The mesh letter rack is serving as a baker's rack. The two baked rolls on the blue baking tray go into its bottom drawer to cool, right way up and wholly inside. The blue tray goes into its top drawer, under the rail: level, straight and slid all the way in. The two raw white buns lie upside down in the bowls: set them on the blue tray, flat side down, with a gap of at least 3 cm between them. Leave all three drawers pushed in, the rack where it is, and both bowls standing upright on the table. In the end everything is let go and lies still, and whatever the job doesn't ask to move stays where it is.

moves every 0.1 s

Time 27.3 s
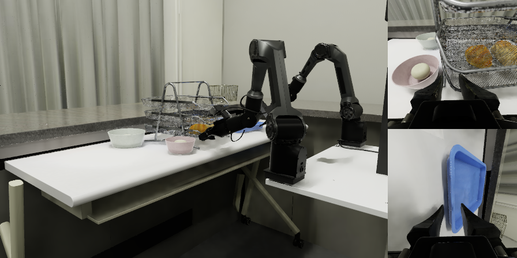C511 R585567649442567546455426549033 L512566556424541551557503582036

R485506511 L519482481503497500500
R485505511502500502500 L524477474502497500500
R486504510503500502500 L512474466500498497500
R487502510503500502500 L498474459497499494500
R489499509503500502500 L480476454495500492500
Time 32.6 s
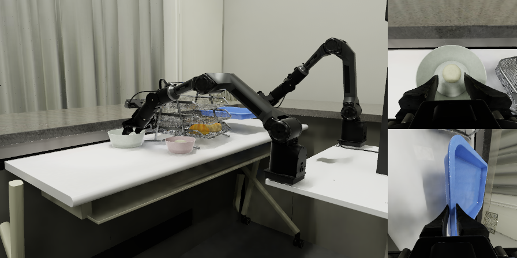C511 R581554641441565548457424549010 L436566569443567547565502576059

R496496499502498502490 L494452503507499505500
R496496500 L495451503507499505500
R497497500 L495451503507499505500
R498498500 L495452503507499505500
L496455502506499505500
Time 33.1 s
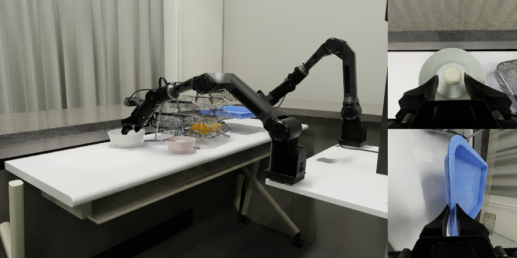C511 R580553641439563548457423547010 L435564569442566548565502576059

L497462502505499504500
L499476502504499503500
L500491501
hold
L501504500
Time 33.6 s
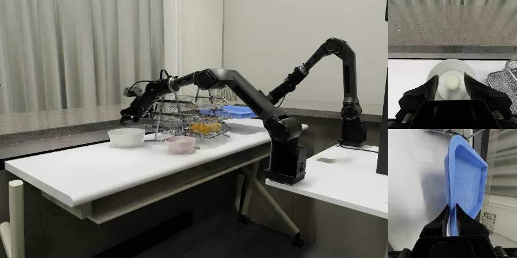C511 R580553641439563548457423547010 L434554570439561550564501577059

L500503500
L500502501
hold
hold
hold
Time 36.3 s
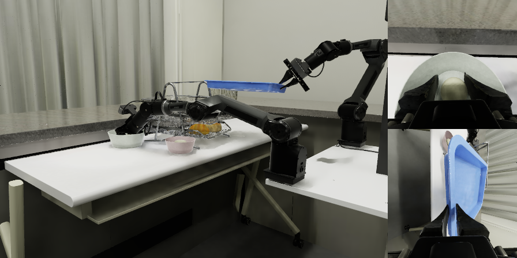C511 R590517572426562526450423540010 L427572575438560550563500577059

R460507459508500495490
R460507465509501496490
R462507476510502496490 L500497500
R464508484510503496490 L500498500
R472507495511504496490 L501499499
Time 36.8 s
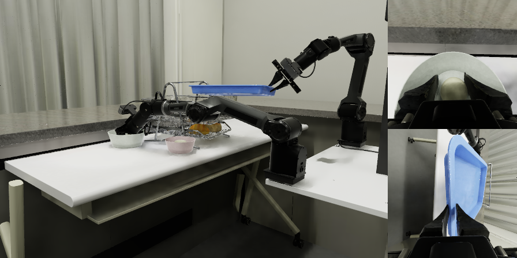C511 R575519554426564521446425539010 L427572575439561550564500577059

R480506502510504497490
R489504509510504497490
R494503512510504497490 L499496501
R497503514510504498490 L499496501
R498502515511504498490 L500497500
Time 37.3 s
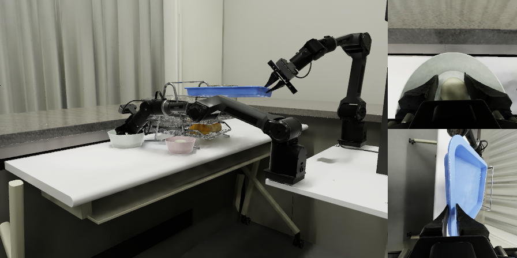C511 R571520551427565521445426540010 L427571575438560550564501577059

R498503515511504498490
R498503515511504498490 L500502500
R499502514510504499490 L499497501
R499500512507503499490 L500497501
R500498508504502500490 L501502500
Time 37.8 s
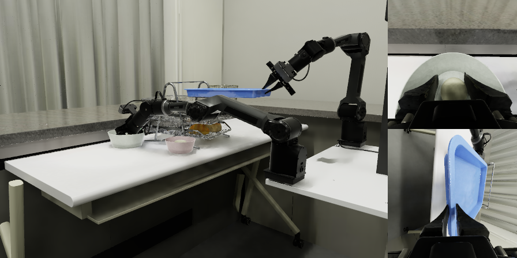C511 R571521554429565528445424535010 L427571575438561550564501577059

R500499504 L501502500
R500500502 L500501500
hold
hold
L500502500
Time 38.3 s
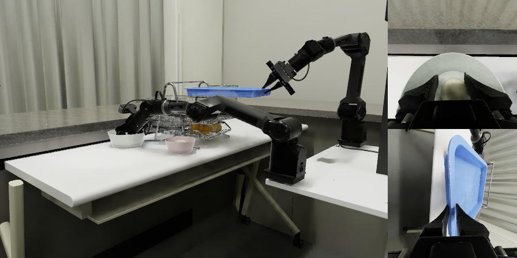C511 R571520555429564529445424534010 L427571575438561550564501577059

L500503500
L500502500
hold
hold
hold
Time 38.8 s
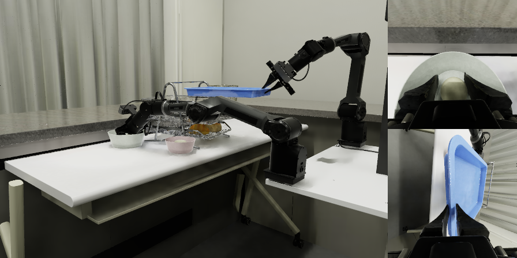C511 R571520555429564529445424534010 L427572575439561550564501577059

hold
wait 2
R494503503 L501501500
R487505506
R476509511 L501500501
R467510514500500501490 L500498502
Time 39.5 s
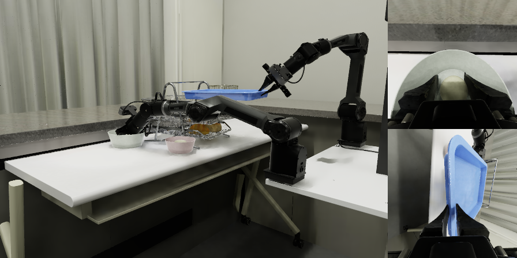C511 R568523557430565530445424535010 L427573575439561550564501577059

R462509514 L501498502
R460508514 L501498502
R461505515498499503490
R463502515498499503490
R465498515498499503490
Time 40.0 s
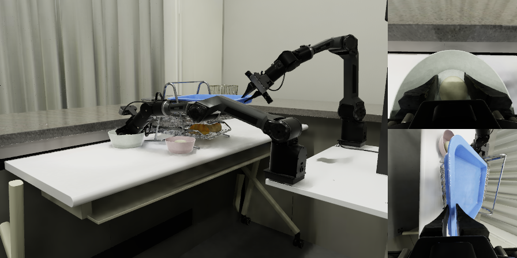C511 R551530565431565532444424534010 L427573576439561550564501577059

R466495515498499502490
R468493515497499502490
R469492515496499502490
R471492513496499502490
R473493512496499502490
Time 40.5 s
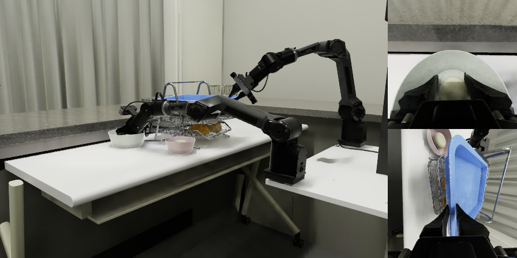C511 R538531573432566533443425533011 L427573576439561550564501577059

R476494510497499502490
R478494509497498502490
R481495508497498502490
R482495507497498502490
R484496506497498502490
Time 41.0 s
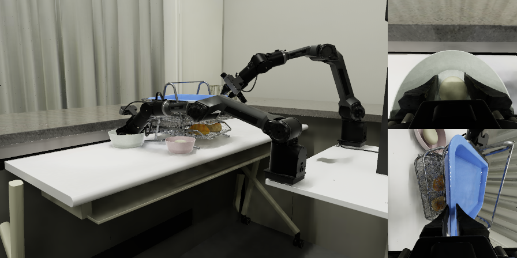C511 R529532578432565533443424533011 L427573576439561550564501577059

R485496506497498502490
R489496503497498502490
R492496502497499502490
R496496499497499502490
R497495499497499502490
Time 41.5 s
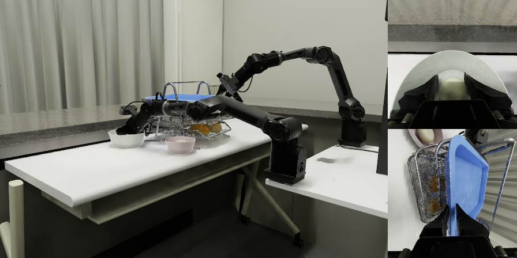C511 R526532580432565533443424533011 L427573576439561550564501577059

R497496499497498502490
R497496499497498502490
R497496499497498502490
R497496500497498502490
R497496499497498503490
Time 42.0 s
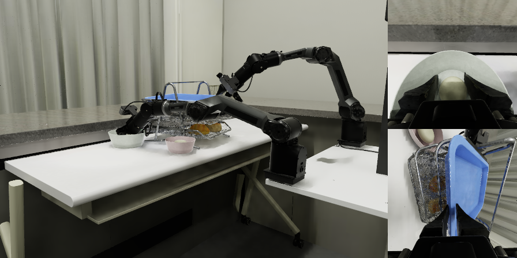C511 R526532580432566533443425533011 L427573576439561550564501577059

R497496499497498503490
R497496499497499503517 L500500499500500500483
R497496499497498503517 L500500499500500500483
R497495499497498503511 L499500500500500500491
R499490497496499503500 L499500500500500500493
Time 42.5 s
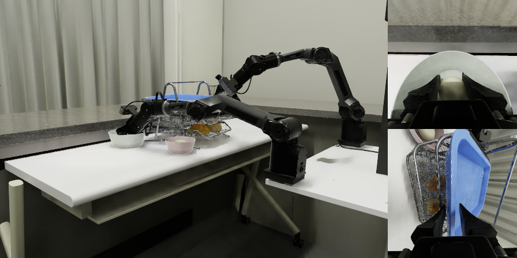C511 R525534581432566533442425531026 L427572576439561550564501577050

R501490495496500503500 L499500499500500500493
R501491496497500502500 L500503499499500499493
R501492497 L500499499500500500490
R501495498 L499492500
R505493497 L498483500502500502490
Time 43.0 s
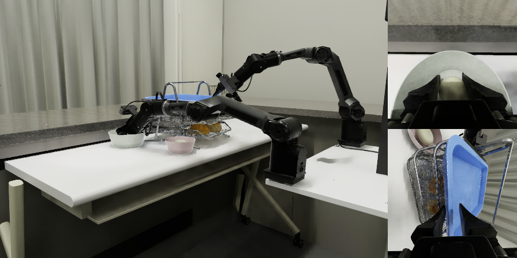C511 R525531580431565530444425534026 L428572576439561550564501577050

R510490495 L497473501503500504490
R518485492 L500470499502500503490
R523482490 L502467498503499503490
R522479491496502503500 L509464492502499501490
R519480494492504507500 L514462488501499499490
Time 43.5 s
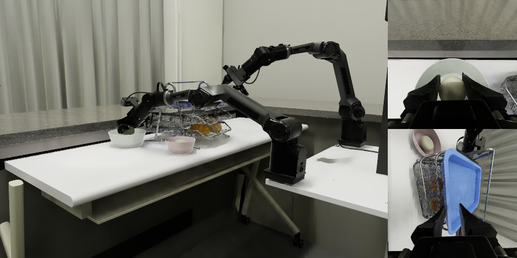C511 R532523577428564529447424536026 L430562574438561550564502577050

R511483498484506512500 L519459482501499496490
R503484499479507517500 L523458478502499493490
R495484503473508521500 L532458471505498488490
R491484505468508523500 L539461463507497482490
R489484506465506524500 L543463456510496478490
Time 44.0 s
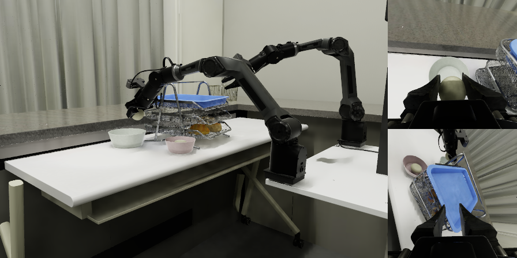C511 R533514578416551519473430565026 L443543564446566552562490578050

R488482505464505524500 L545463453512495477490
R488481504462503523500 L546466461516494476490
R488481503460502523500 L547468469518494474490
R488480503459499522500 L548472485521493472490
R488478503457497522500 L549476496523493469504
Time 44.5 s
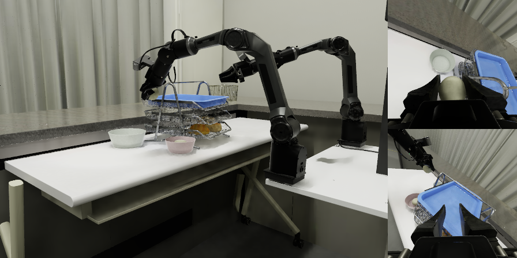C511 R530506582404527506496465594026 L460522549459566563548457577050

R489478502457494520500 L549478511525491465500
R488481503457492519500 L550479522526490462490
R488484504457490517500 L549480533526490457490
R488485505457488517500 L550482543526491453490
R489484506458485517500 L550482549525493450490
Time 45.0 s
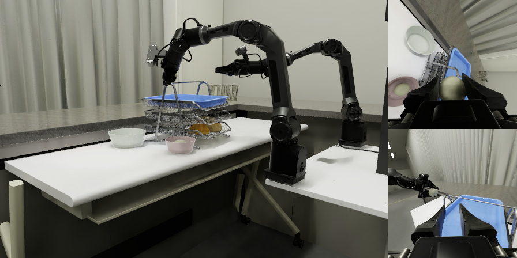C511 R526498584401500489489518598026 L478508558473557578507420560050

R490480506458483517500 L549479551524494449490
R491476507460481517500 L548476551522496448490
R492475508463479517500 L548477551521498447490
R495479508471483514500 L547480550517501447490
R497484508478487511500 L545484550515503446490
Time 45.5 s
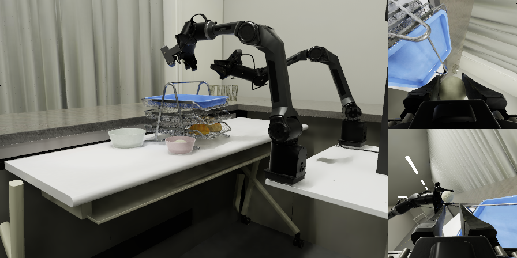C511 R522492585408473472461554575026 L495491576493541591453418533050

R498488507486493507500 L536493540510505455490
R499491507491497505500 L528499531507506465490
R499493508494500504500 L518506520503506477490
R499494508494501503500 L510510513501505484490
R498495509494501503500 L507513509501505487490
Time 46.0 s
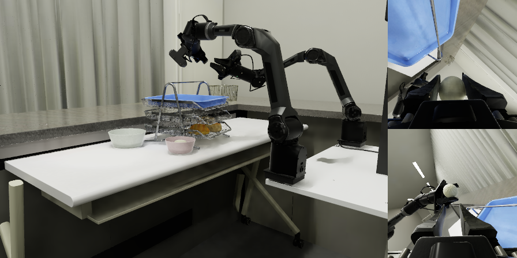C511 R522491585411468469456556570026 L502486584503534594433431527050

R498495509494501503500 L507514508500505489490
R499496508495501503500 L507515508500505489490
R499496506497501502500 L507515508500505489490
R500497503 L505512507500504491490
R500498501 L504507504500503494490
